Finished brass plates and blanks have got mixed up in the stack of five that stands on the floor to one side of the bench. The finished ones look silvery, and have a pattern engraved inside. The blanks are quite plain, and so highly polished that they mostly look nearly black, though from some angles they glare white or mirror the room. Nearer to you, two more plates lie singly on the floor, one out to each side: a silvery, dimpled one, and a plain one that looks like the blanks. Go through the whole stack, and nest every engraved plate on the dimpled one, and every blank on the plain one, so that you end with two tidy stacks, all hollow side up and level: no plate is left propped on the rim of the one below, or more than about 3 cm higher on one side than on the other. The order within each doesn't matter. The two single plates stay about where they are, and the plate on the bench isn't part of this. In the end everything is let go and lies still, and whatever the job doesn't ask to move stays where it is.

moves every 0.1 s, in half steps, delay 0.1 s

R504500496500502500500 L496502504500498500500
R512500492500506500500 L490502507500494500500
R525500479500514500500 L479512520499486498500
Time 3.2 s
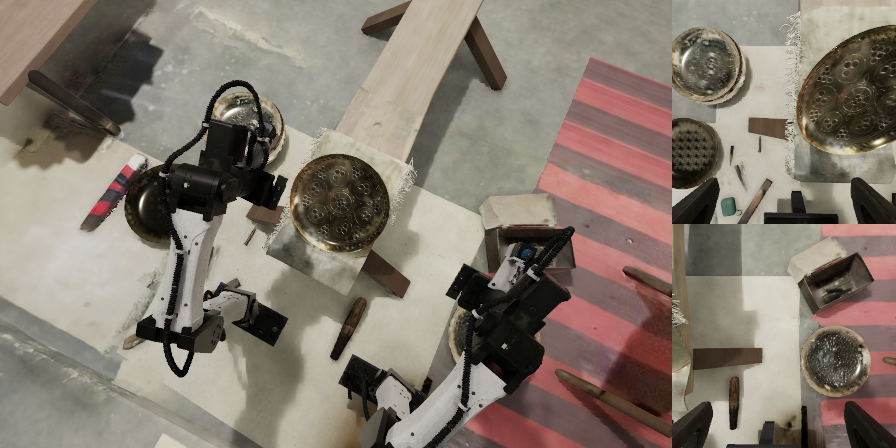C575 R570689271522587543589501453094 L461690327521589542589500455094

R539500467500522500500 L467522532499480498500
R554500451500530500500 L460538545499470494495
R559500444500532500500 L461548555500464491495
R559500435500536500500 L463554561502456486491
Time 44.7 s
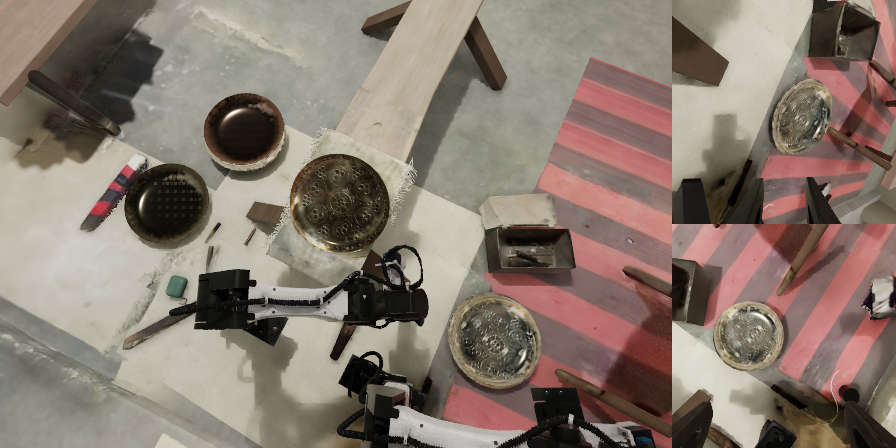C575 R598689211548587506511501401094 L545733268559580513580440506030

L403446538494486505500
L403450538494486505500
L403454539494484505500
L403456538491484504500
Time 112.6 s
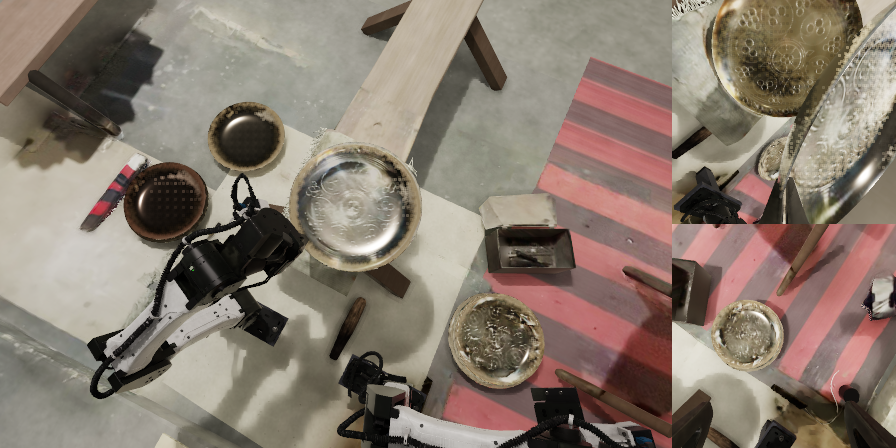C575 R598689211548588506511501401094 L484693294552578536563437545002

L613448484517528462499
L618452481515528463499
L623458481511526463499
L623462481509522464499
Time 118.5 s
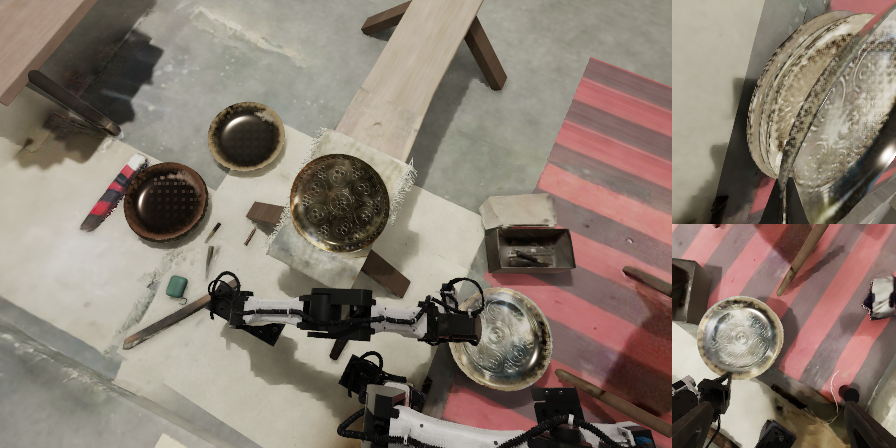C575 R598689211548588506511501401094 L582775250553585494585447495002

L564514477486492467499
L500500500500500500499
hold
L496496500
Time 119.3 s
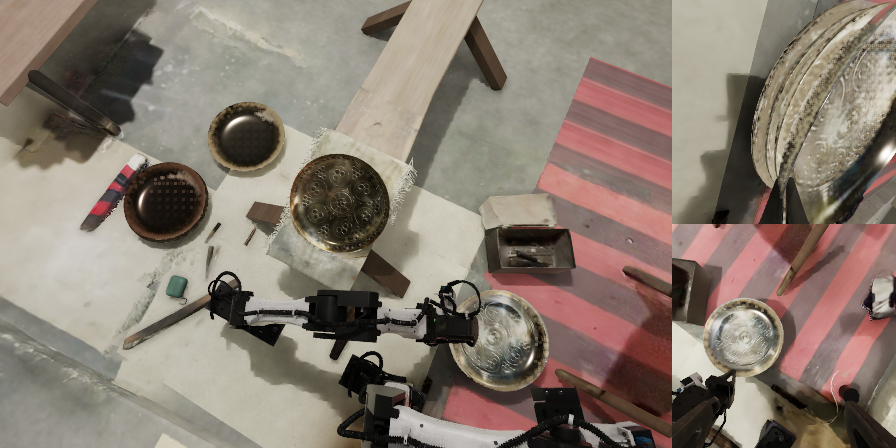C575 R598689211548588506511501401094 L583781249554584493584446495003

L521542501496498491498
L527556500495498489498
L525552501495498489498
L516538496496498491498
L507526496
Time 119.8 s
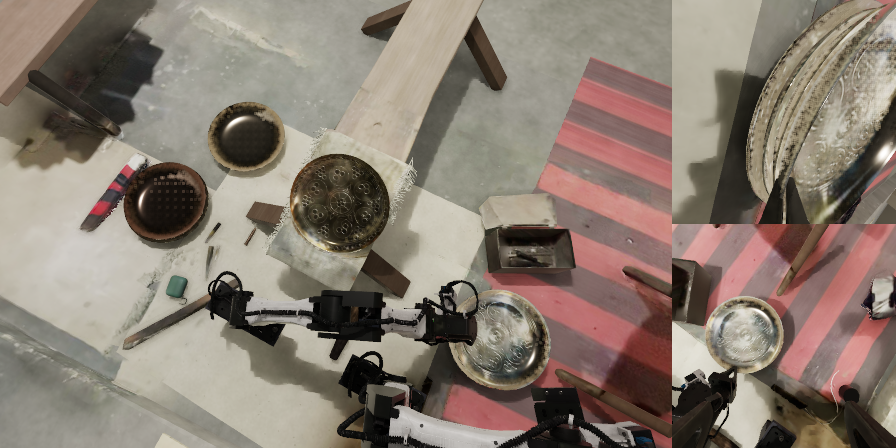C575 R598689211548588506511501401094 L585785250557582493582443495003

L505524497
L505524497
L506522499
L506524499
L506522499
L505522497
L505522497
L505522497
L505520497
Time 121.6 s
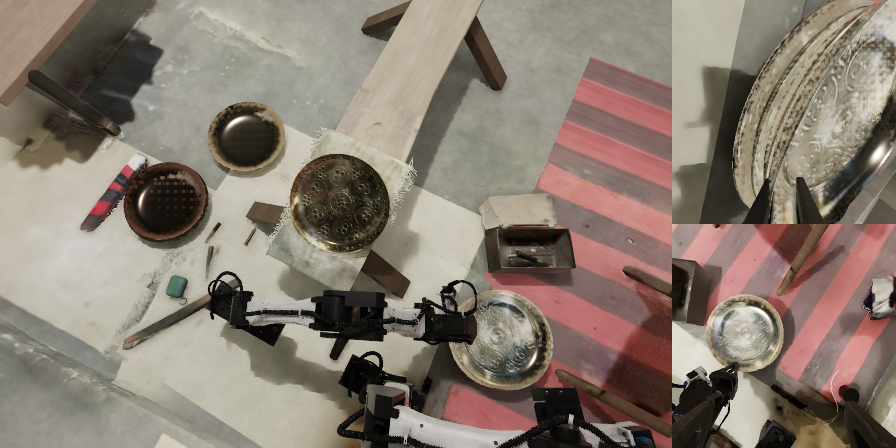C575 R598689211548588506511501401094 L588786250561579492579439496017

L429520506501498529507
L415506509502498530508
L410484512501498529505
L411440515502498521500
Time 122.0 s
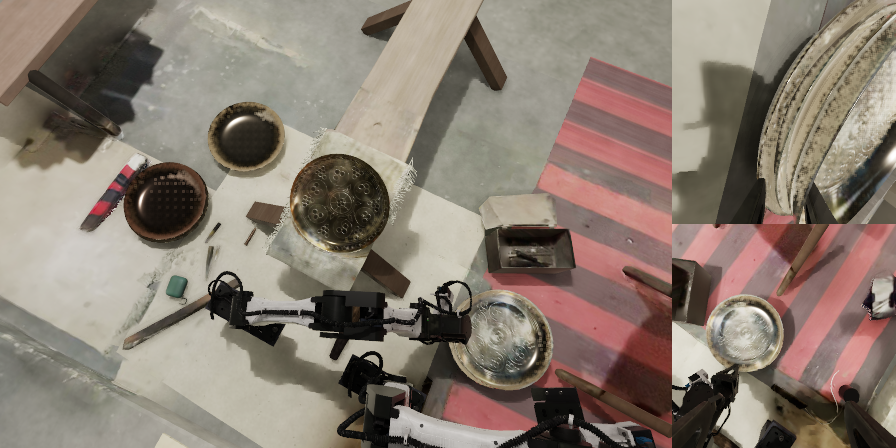C575 R598689211548588506511501401094 L584789250559580491580441495028

L401420521502496521500
L389406533503494523500
L381396544503492523500
L370390554503488523500
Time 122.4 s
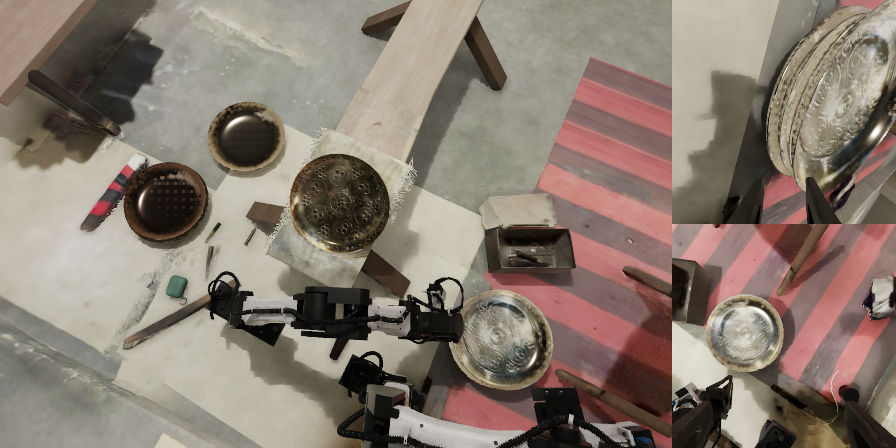C575 R598689211548588506511501401094 L576779250559580491580440496030

L363390557503488523500
L356398556503486523500
L351408555502486526500
L344418555503486528500
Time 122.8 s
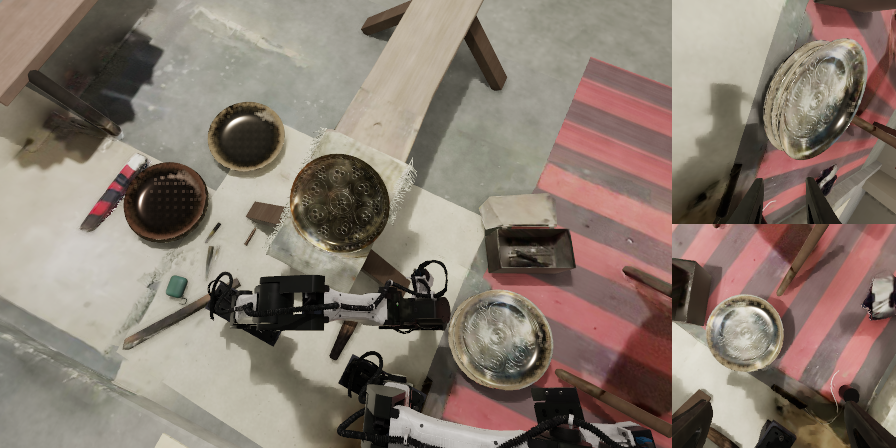C575 R598689211548588506511501401094 L563755259563578494578437501030

L340422555502484530500
L368460539503488532500
L367468538501488533500
L360474537500486536500
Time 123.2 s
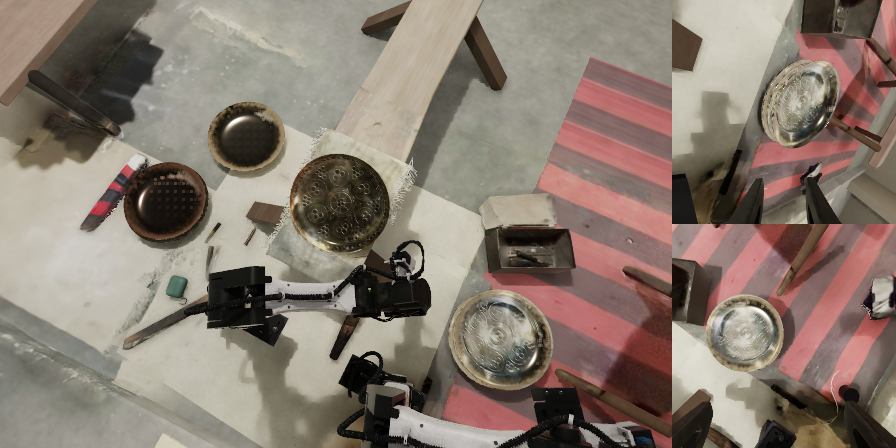C575 R598689211548588506511501401094 L551738266565576498576435506030

L346468546499484534500
L348456545499482530500
L352468540499482530500
L356486534499482534500
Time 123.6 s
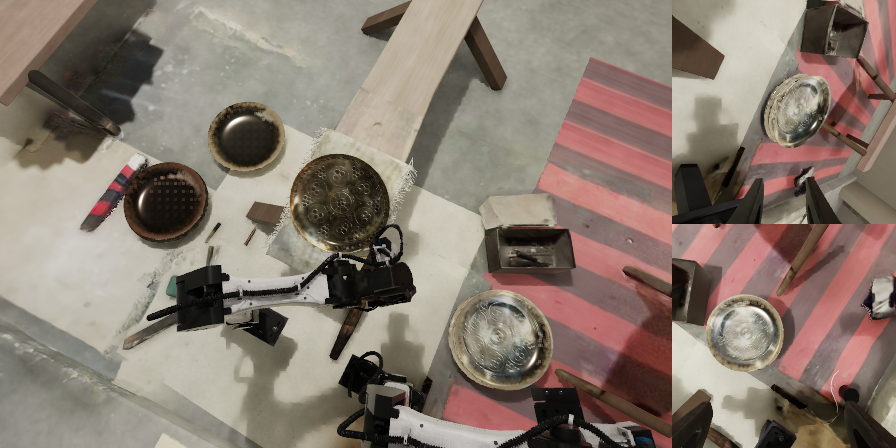C575 R598689211548588506511501401094 L540726273565576504575435512030

L356500534497482535500
L356502534497480535500
L355504537496476533500
L354506535496476531500
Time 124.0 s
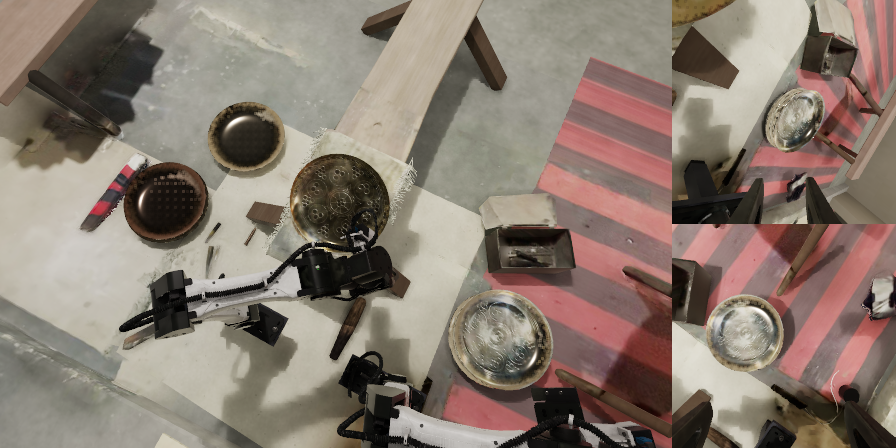C575 R598689211548588506511501401094 L529719281564576510574435519030

L355512537496474531500
L352518536494472532500
L355526532493470530500
L356532530493468530500
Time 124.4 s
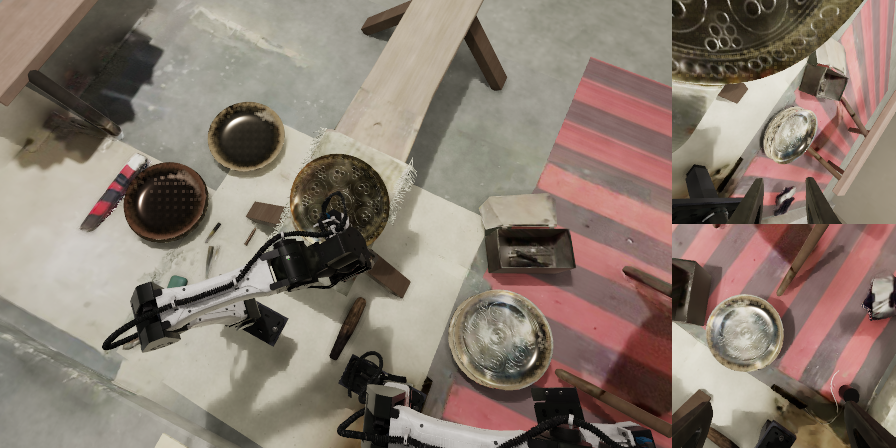C575 R598689211548588506511501401094 L518714289563576518571435528030

L358538529490466530500
L360540528490464530500
L363544526489462528500
L365548521489462528500
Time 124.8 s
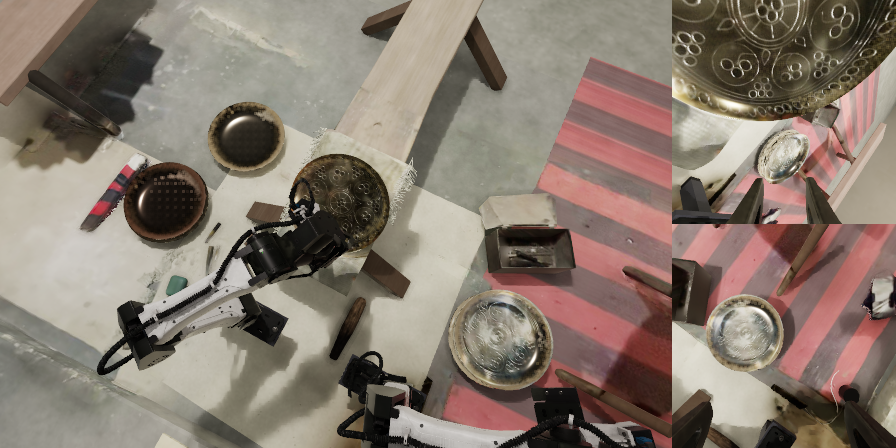C575 R598689211548588506511501401094 L504713300557576530564435542030

L366548518487460527500
L368546517486458525500
L369544514486456525500
L371544511485456523500
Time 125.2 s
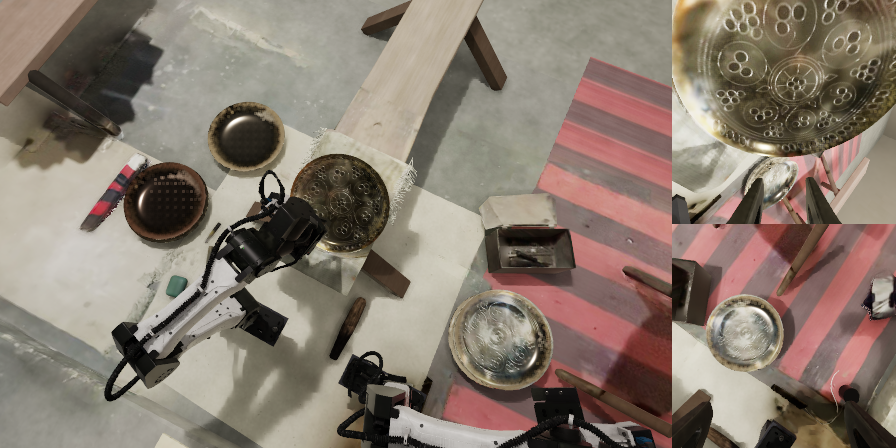C575 R598689211548588506511501401094 L491714309549576541554436555030

L372544508484456521500
L374544507483454520500
L379546504481456521500
L386546501480458519500
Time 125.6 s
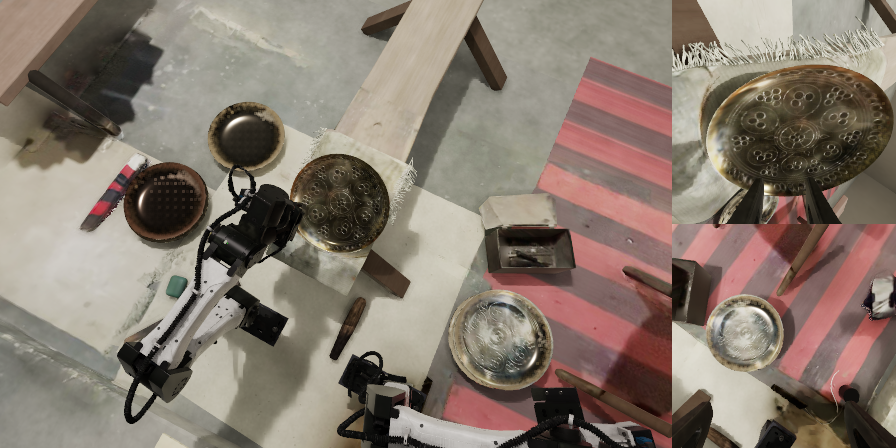C575 R598689211548588506511501401094 L477715319538577552539436566030

L394552502481458516500
L400558505481460516500
L407564511483462515500
L413564519484464513500
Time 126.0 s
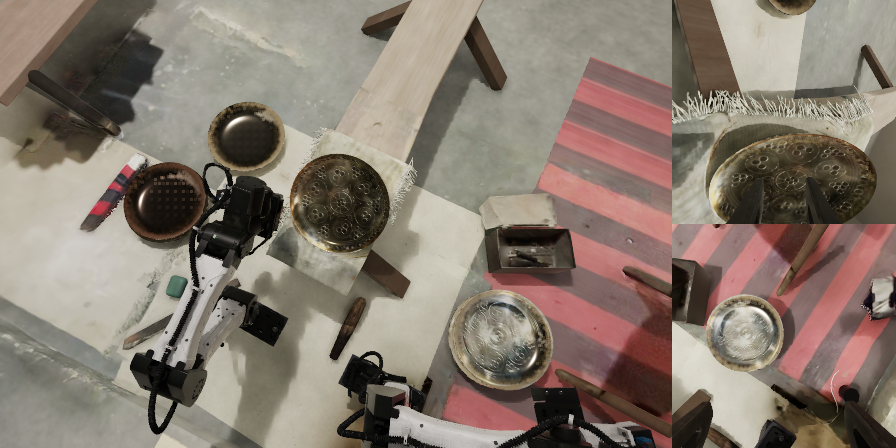C575 R598689211548588506511501401094 L465718324526578557526437574030

L421568521486466512500
L426568521487470511500
L433572522487474511500
L436574523489474510500
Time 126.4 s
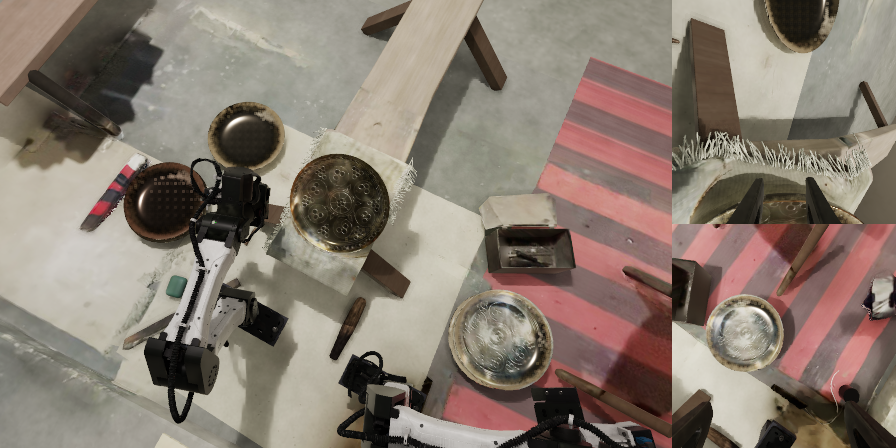C575 R598689211548588506511501401094 L454727334515580559512440579030

L442576522489478510500
L445576523491478509500
L445574525491480509500
L447576524491480509500
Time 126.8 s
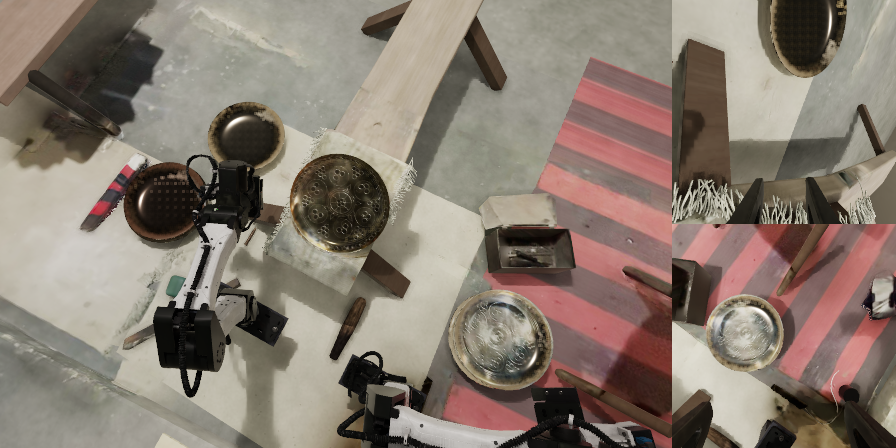C575 R598689211548588506511501401094 L447737343508580559505440580030

L449576523490482507500
L451578522490482507500
L451578522490484507500
L454578521490484507500
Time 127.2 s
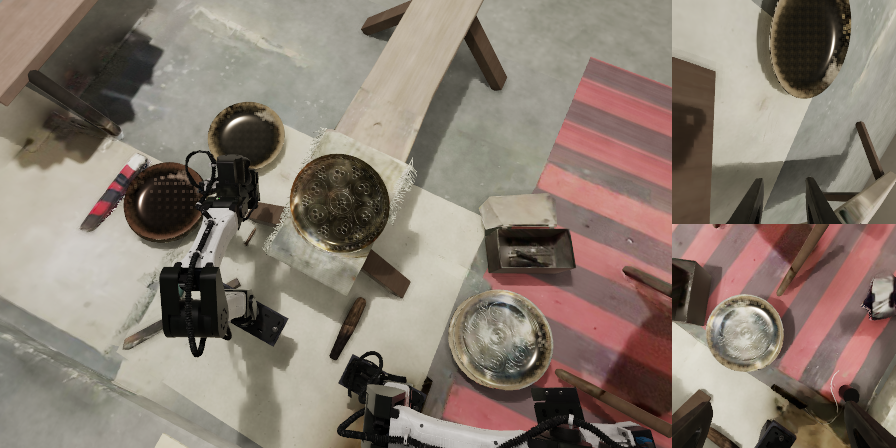C575 R598689211548588506511501401094 L441748351504580560499440580030

L454578521490486507500
L456578520490486507500
L455578522490486507500
L457574526490486507500
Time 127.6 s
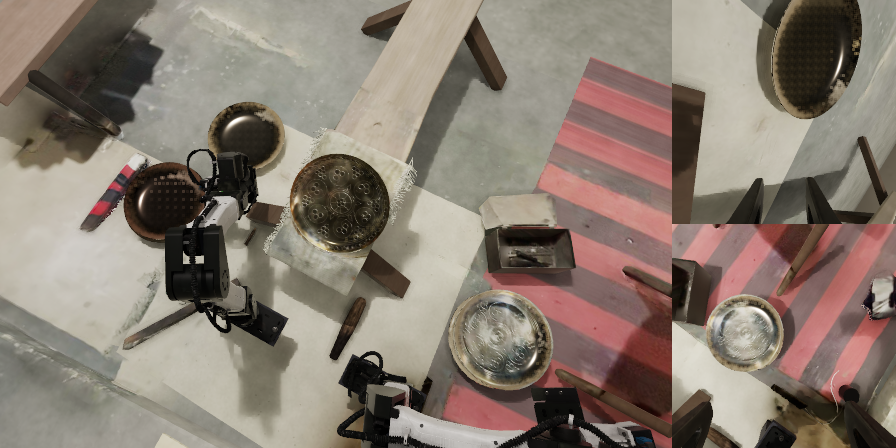C575 R598689211548588506511501401094 L437759358502580560496440580030

L459568534493488508500
L459558538495488507500
L465538524495490507500
L467536514492490506500
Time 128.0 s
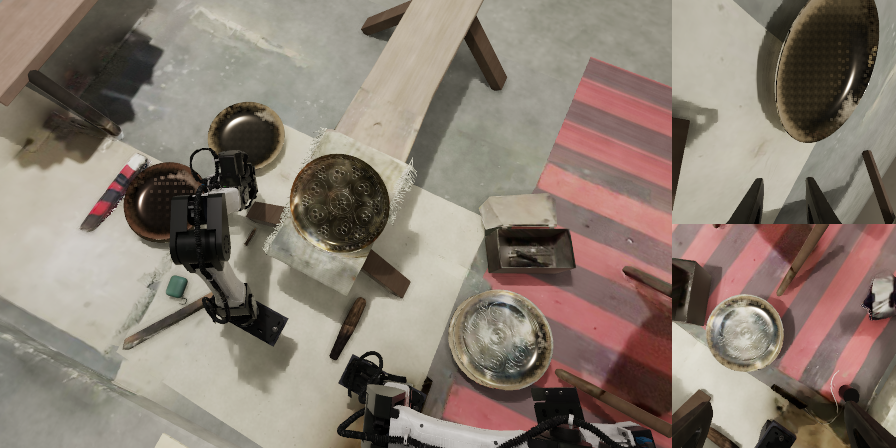C575 R598689211548588506511501401094 L433772366499580559493441580030

L471536510490492507500
L472544507487492506500
L474542497485492505500
L476536492485492505500
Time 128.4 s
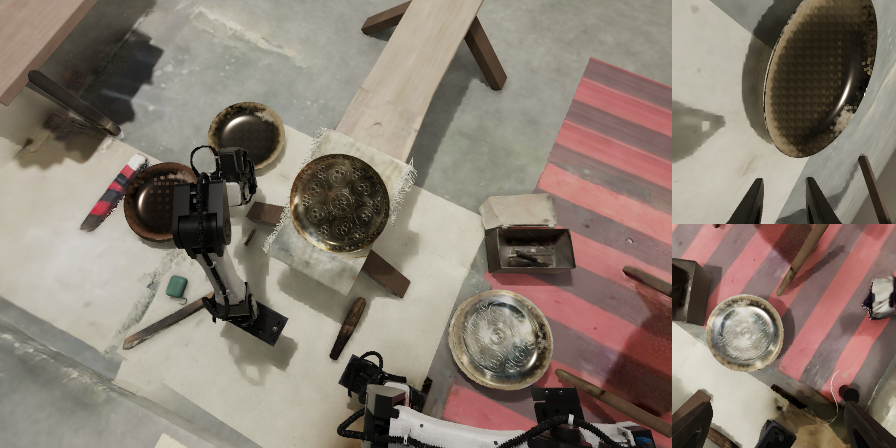C575 R598689211548588506511501401094 L431777371498579561492439579030

L478530491486492507500
L479530488485492505500
L479532486485492505500
L480532483483492506500
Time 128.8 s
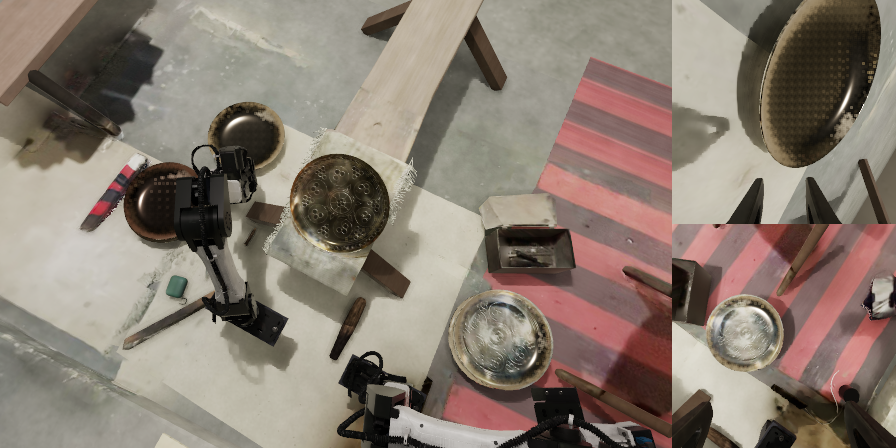C575 R598689211548588506511501401094 L431779374498578562492438578030

L480532483483492506500
L479528484483492506500
L480524479482492504500
L481522476482494504500
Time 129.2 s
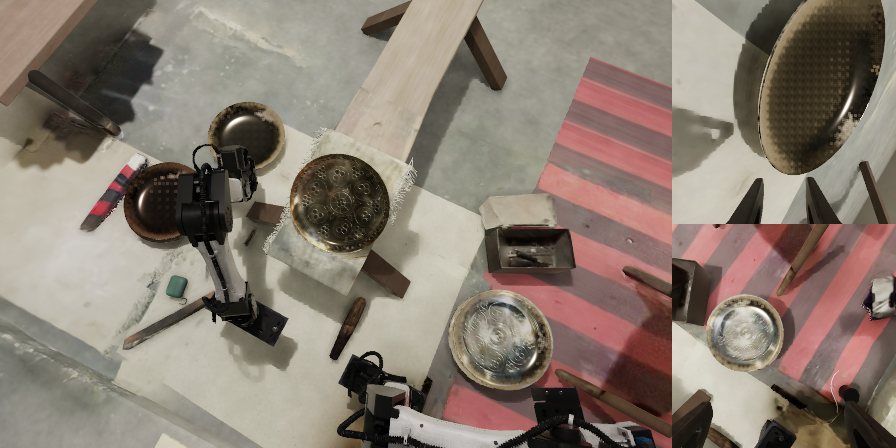C575 R598689211548588506511501401094 L430782376498578562492438578030

L481520471482494504500
L481520471482494504500
L483520470482494504500
L485520470482494504500
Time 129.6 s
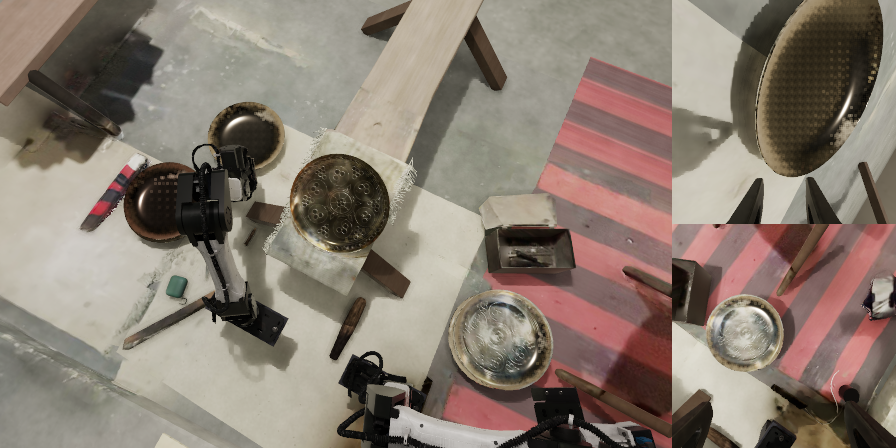C575 R598689211548588506511501401094 L430781376497578563492437577030

L485520470482494504500
L485522470482494504500
L484522468480494505500
L484522468480494505500
L486524467479494504500
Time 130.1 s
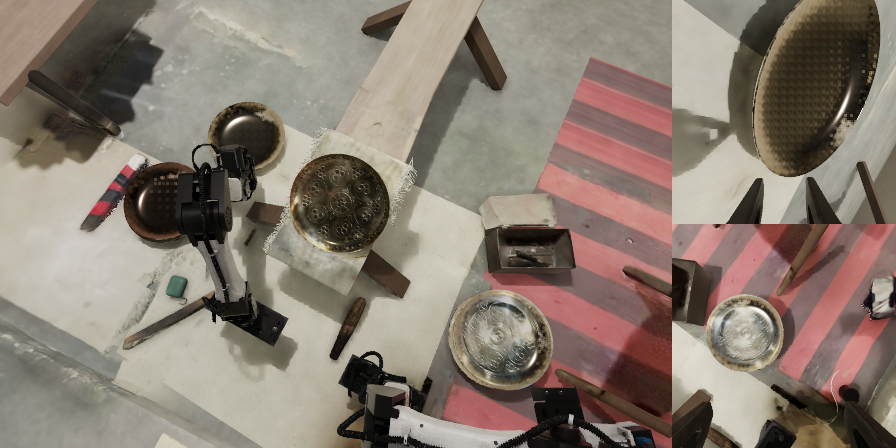C575 R598689211548588506511501401094 L430781376497577563492437577030

L486524467479494504500
L486524467480494505500
L486524467480494505500
L484524468479494504500
L486524467479494504500
L486524467479494504500
L486522467480494505500
L486524467479494504500
L486522467479494504500
L486522467479494504500
L486522467480494505500
L486522467480494505500
L486522467479494504500
L484522468479494504500
L483528466479494504514
L482532464479494504514
L479544468476492505508
L479554470474492506500
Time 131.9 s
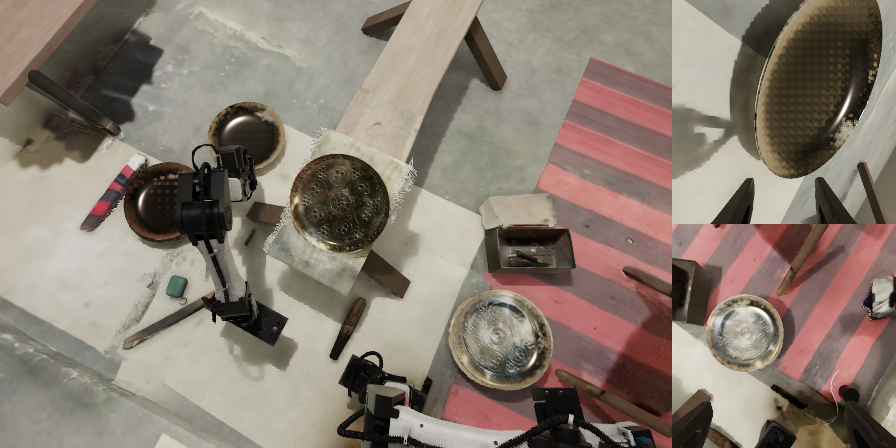C575 R598689211548588506511501401094 L429782376497578563492437577044

L478560478474492506500
L477560480477492507500
L478556487479492506500
L478552491481494507500
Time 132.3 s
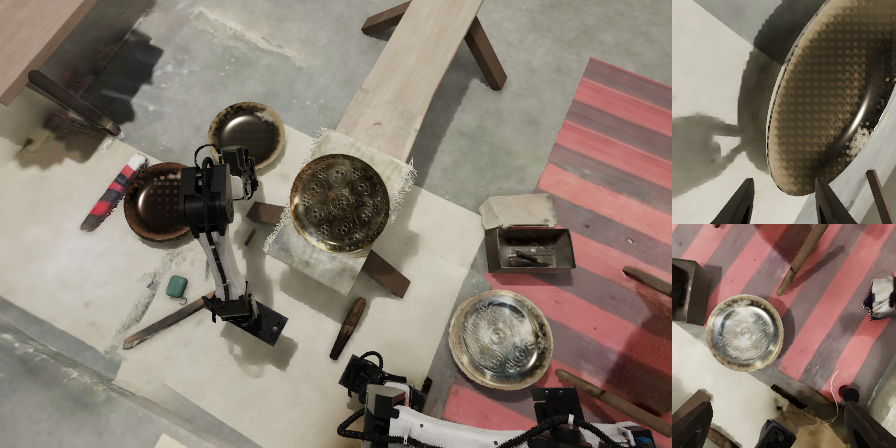C575 R598689211548588506511501401094 L429788377497580560491440579044

L477546494483494506495
L479542493486494507495
L478538487485494505482
L480536483483494506485
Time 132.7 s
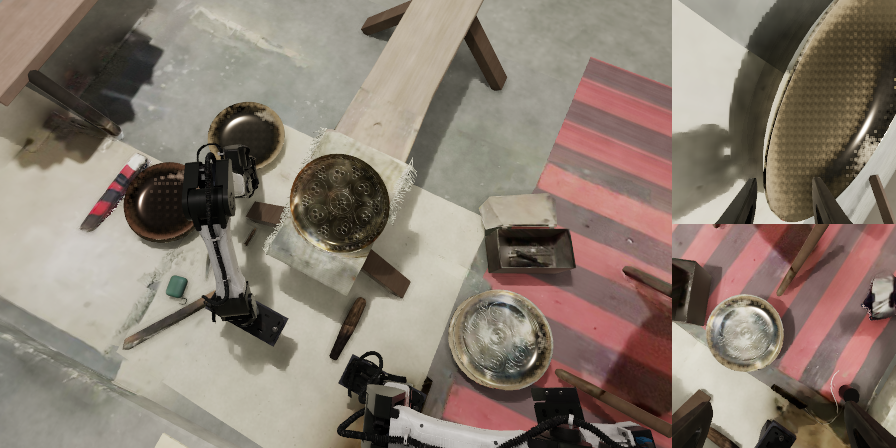C575 R598689211548588506511501401094 L428794381496579561491439579036

L481528480483494506477
L481524480483494506485
L482516482486494507482
L481510485487494506490
